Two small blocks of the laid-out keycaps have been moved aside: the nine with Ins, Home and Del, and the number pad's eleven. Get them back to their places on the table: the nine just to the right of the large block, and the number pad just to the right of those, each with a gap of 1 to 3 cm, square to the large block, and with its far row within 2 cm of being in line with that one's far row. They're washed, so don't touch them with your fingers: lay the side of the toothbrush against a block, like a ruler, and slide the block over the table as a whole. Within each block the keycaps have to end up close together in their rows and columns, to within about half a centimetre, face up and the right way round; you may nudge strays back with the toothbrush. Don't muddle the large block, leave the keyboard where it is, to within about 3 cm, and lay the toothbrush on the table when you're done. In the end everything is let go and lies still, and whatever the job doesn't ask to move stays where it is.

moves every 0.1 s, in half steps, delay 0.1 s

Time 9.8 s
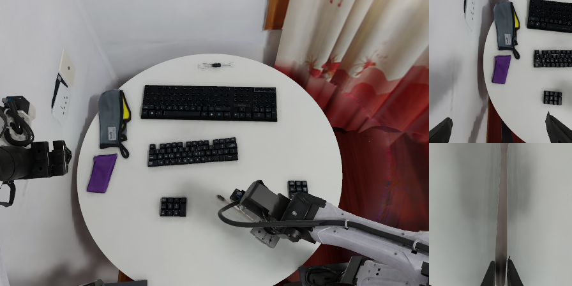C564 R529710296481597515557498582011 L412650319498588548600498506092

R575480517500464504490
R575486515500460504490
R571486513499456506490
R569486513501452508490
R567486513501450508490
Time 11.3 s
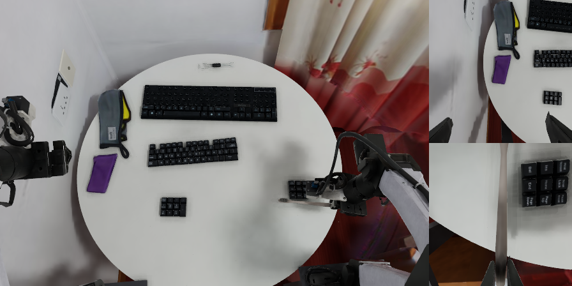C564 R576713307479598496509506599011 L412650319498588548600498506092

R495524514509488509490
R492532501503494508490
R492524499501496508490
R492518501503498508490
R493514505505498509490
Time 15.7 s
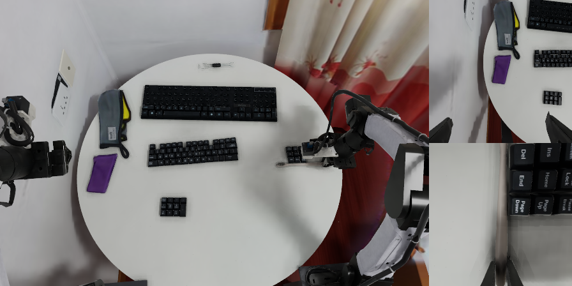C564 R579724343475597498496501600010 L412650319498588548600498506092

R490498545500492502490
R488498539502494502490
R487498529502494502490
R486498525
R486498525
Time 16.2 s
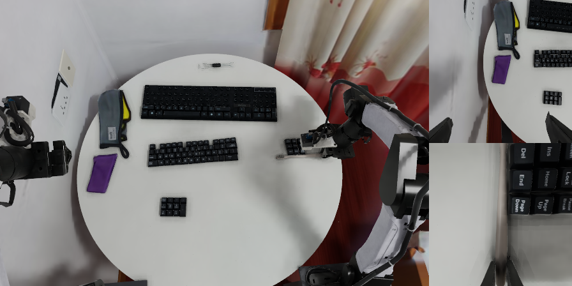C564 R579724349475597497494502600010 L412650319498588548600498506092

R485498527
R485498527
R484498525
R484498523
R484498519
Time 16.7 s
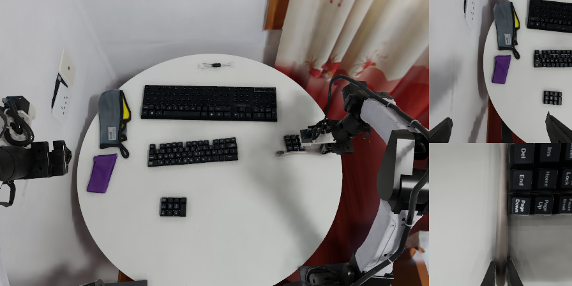C564 R579724352475597497493501600010 L412650319498588548600498506092

R485498515
R485498511
R485498511
R485500511
R487500509
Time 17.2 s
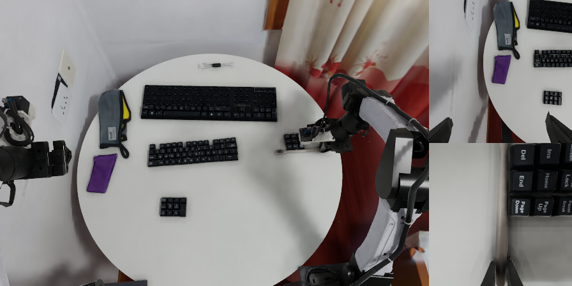C564 R578724353475597497493501600010 L412650319498588548600498506092

R492500503
R496500502
hold
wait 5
R499498494
R499498486
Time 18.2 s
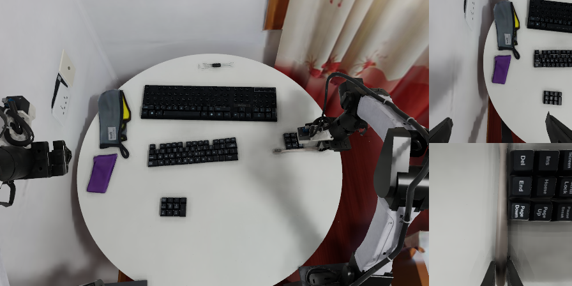C564 R577724354475597497492501600010 L412650319498588548600498506092

R500484476
R501470466
R503446468
R504422480
R504416498510502499490
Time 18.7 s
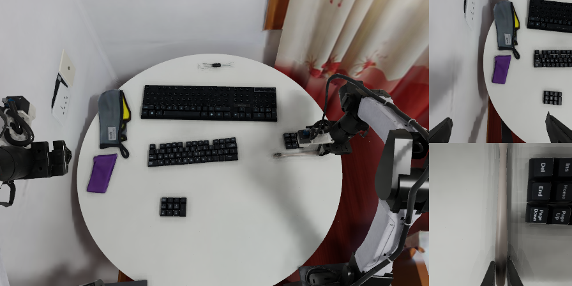C564 R577721348474596490492508599010 L412650319498588548600498506092

R507418515514502497490
R505438513514510497490
R503456506512516497490
R502466500510530497490
R501472492508540497490
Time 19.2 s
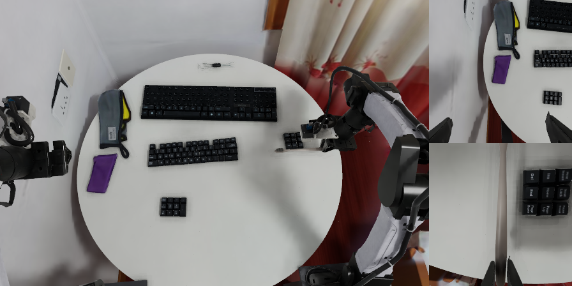C564 R577714349474596495498505600010 L412650319498588548600498506092

R499476488506548499490
R497478486504554498490
R495478485504556498490
R496478483504558498490
R498480484504558498490
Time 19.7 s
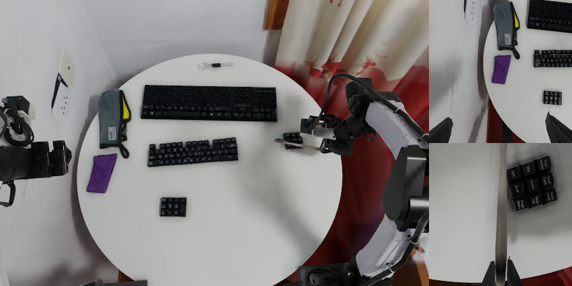C564 R575713347475597504528503596010 L412650319498588548600498506092

R500480484502560496490
R502482484502560496490
R504484484503560494490
R508484485503560494490
R508484485503560494490
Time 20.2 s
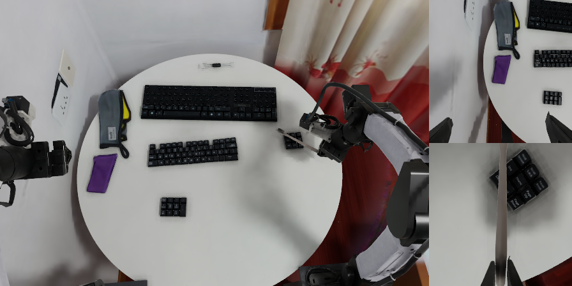C564 R573713345477597511559504581010 L412650319498588548600498506092

R509484487505562494490
R509484487505562494490
R510484485505562492490
R510486485505562492490
R509486487505562492490
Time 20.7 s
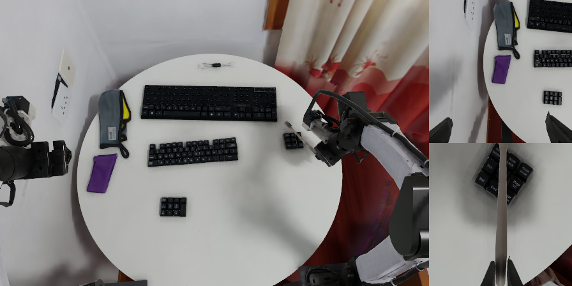C564 R572713342484597517583504556010 L412650319498588548600498506092

R513486487505562492490
R513486489505562492490
R513486489507562493490
R515486491509556493490
R515486491509552493490
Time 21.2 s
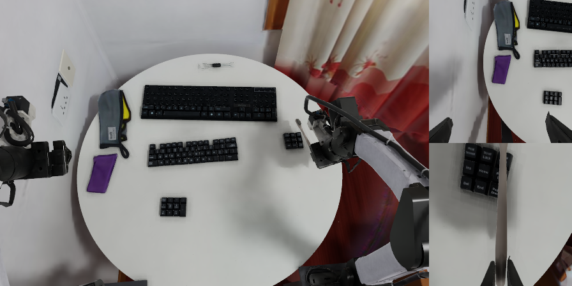C564 R570713340491598519597504525010 L412650319498588548600498506092

R519498494509538493490
R518510498509528493490
R518522496507516493490
R517528496507510493490
R517526494505506492490
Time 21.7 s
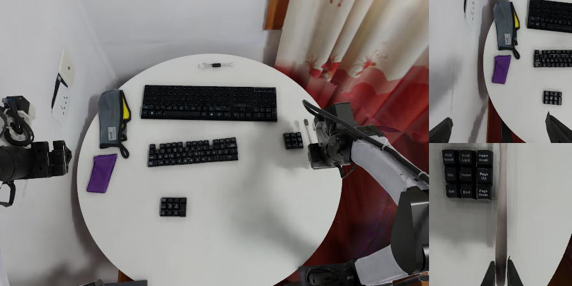C564 R570716340494597523599504510010 L412650319498588548600498506092

R515526491501504492490
R515526493501504492490
R515524495501504492490
R515522493501504492490
R515520493503502492490
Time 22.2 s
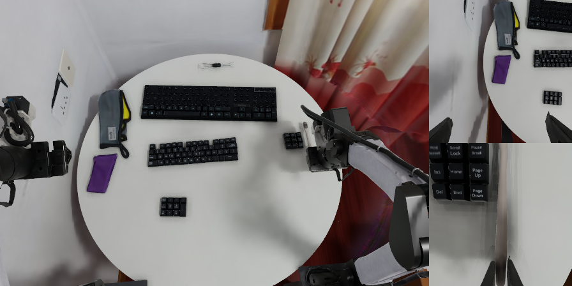C564 R570721340494597523600504509010 L412650319498588548600498506092

R515520493503502492490
R515520493501502492490
R515516493501502492490
R515510493501502492490
R515506493503502492490
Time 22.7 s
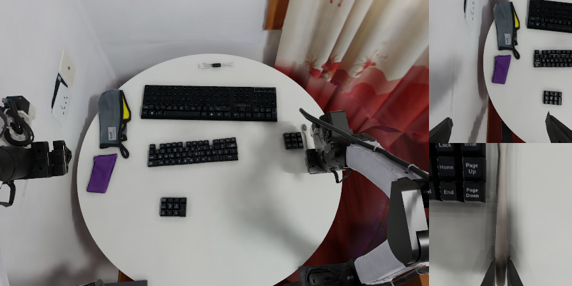C564 R570723340494597523600504509010 L412650319498588548600498506092

R515504495503502492490
R515504493503502492490
R515504493501502492490
R515502493501502492490
R513502493501502494490
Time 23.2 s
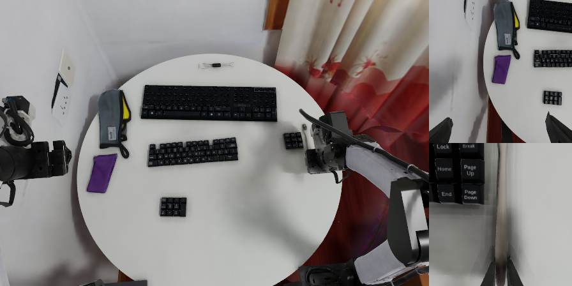C564 R571724340496597524600502508010 L412650319498588548600498506092

R511500493
R507500495
R504498496
hold
hold
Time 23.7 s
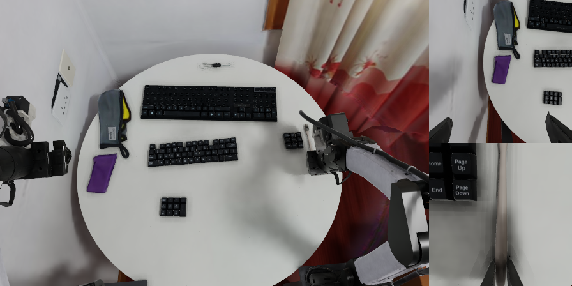C564 R572724339498597524600500508010 L412650319498588548600498506092

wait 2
R496498500
R490498501
R480498500
R468498499
R456498498
R448498499
R448498501
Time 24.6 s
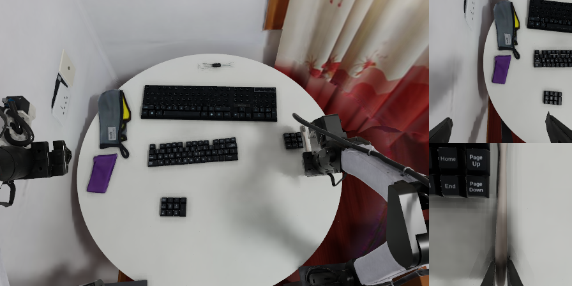C564 R568724338499597524600499509010 L412650319498588548600498506092

R449498503
R449498505
R449498507
R449498511
R447498513
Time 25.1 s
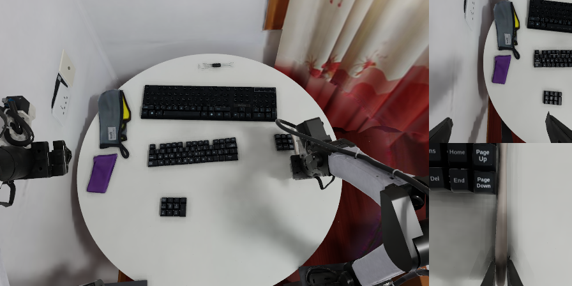C564 R560724336499597524600499509010 L412650319498588548600498506092

R444498515
R445498513
R445498513
R445498513
R443498513
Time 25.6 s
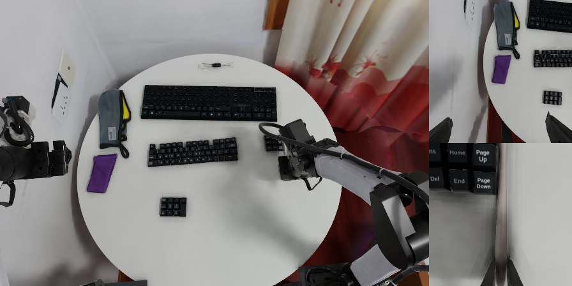C564 R551724336500597524600498509010 L412650319498588548600498506092

R443498513
R445498513
R449498513
R456498514
R461498512
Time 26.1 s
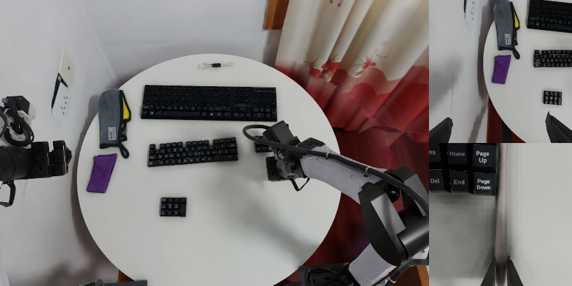C564 R544724335500597524600498509010 L412650319498588548600498506092

R463498512
R463496512
R465498513
R467498513
R467498513
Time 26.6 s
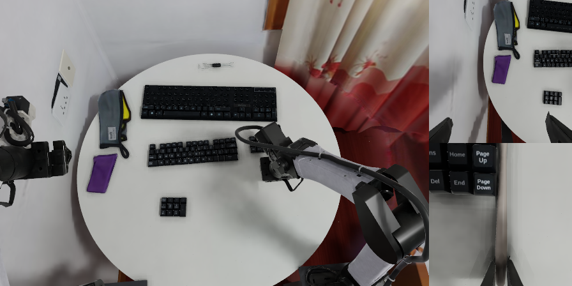C564 R540724335500597524600498508010 L412650319498588548600498506092

R471498513
R475498514
R479498514
R481498514
R485498511
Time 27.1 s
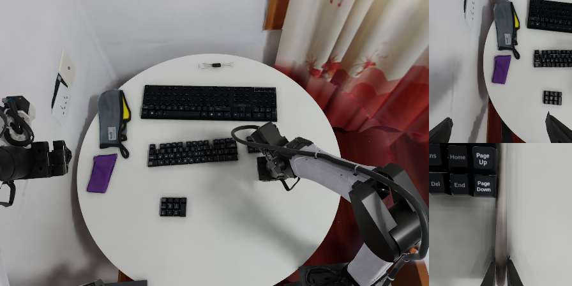C564 R538724336500597524600499508010 L412650319498588548600498506092

R489498507
R491498505
R494498503
R496498502
hold
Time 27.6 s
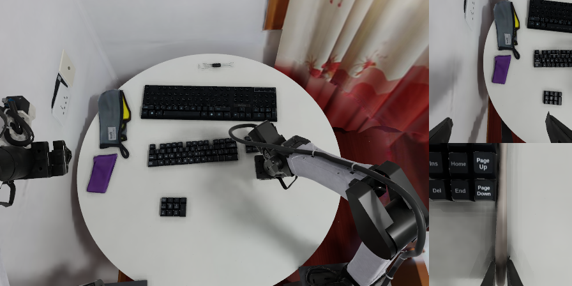C564 R537724337499597524600499507010 L412650319498588548600498506092

hold
R504498500
R512498501
R517482508502498502490
R523466514506498503490
R521442516508498503490
R515418515508498503490
R507414511508498503490
R507424507506498503490
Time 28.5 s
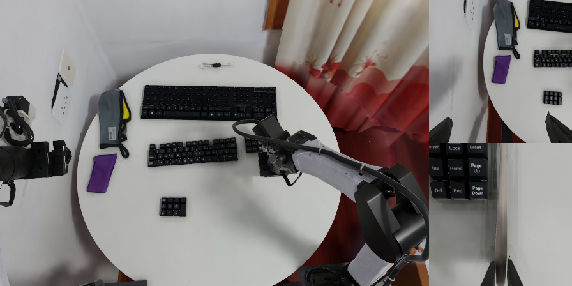C564 R539717337499597523600499508010 L412650319498588548600498506092

R495452491
R478468482504500502490
R453476469
R435476464506504505490
R437476468505506507490
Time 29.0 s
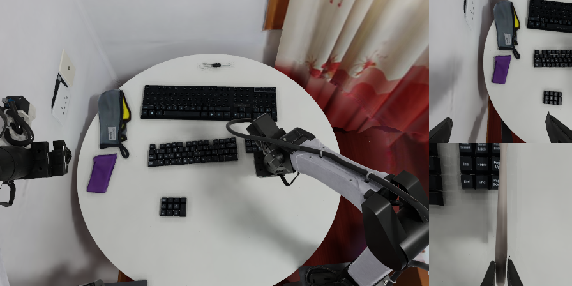C564 R531713332498598522599500511010 L412650319498588548600498506092

R441480470506510505490
R441486468504510502490
R437490466504510500490
R437498464502512500490
R439500464502512498490
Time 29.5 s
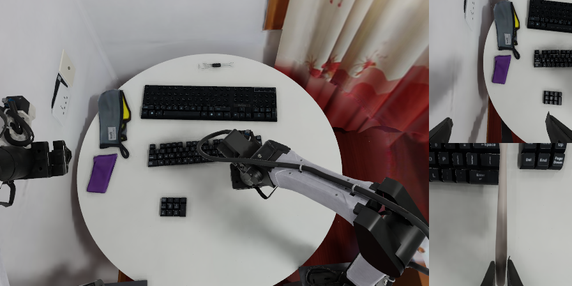C564 R515711324494597523599504510010 L412650319498588548600498506092

R441498466502512498490
R439496466504512500490
R439496468504512500490
R439498468504512500490
R439500468504512498490
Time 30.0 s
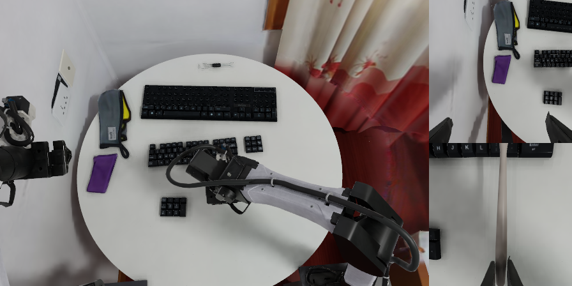C564 R500710314492597522600506508010 L412650319498588548600498506092

R439498468504512498490
R437498470504510500490
R436498472504510500490
R437498470504510500490
R437500470506510501490
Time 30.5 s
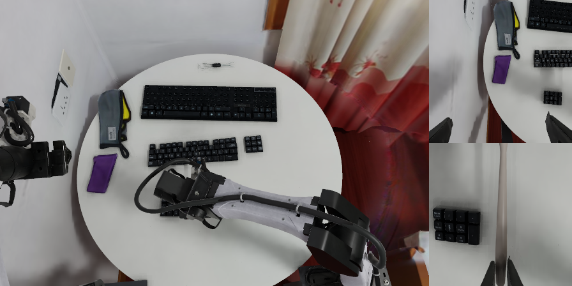C564 R483710305491597522600508506010 L412650319498588548600498506092

R435500470506510501490
R435500470506510501490
R436500472506510501490
R436500472506508501490
R434500472506508501490
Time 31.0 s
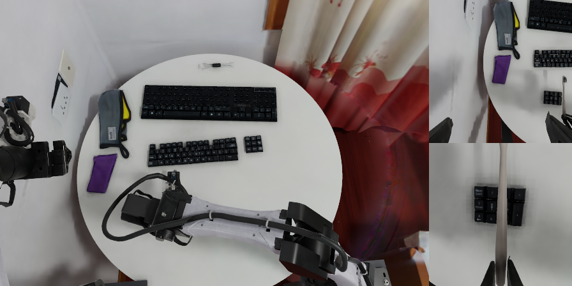C564 R468710296490597522599510503010 L412650319498588548600498506092

R434500474506508501490
R436502474506508501490
R440504476506508501490
R463506488506508501490
R482518500506506501490
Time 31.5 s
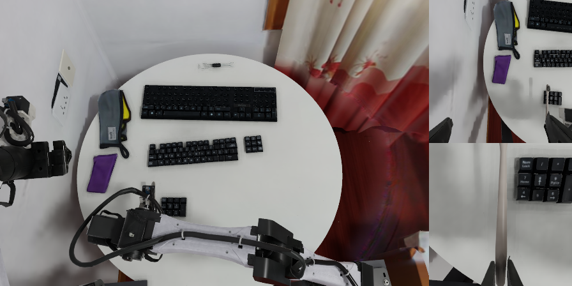C564 R453711288488597522599512501010 L412650319498588548600498506092

R495526510506506499490
R503538512506504497490
R505548513507504495490
R515550510505502490490
R517544510505502490490
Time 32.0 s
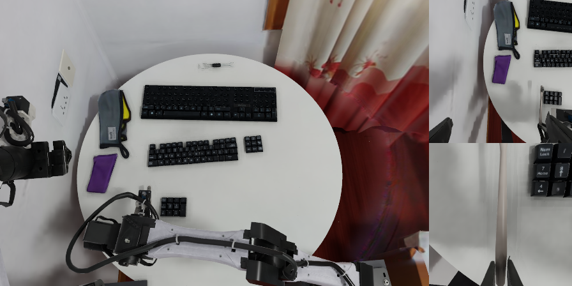C564 R451715288487597522599513500010 L412650319498588548600498506092

R515542510507502493490
R515538510507502493490
R517534510505502492490
R515528510505500492490
R515528510505500492490
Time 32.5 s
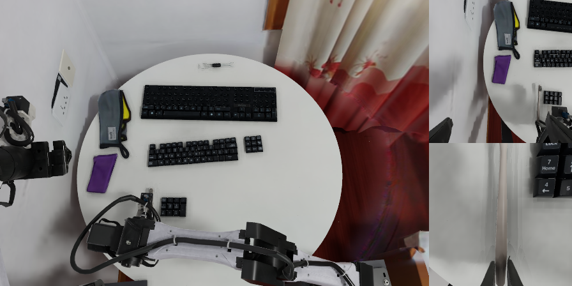C564 R451720288488597522599513499010 L412650319498588548600498506092

R515530510507500493490
R515530510505500492490
R517524510505500492490
R515518510505500492490
R517518510505500492490
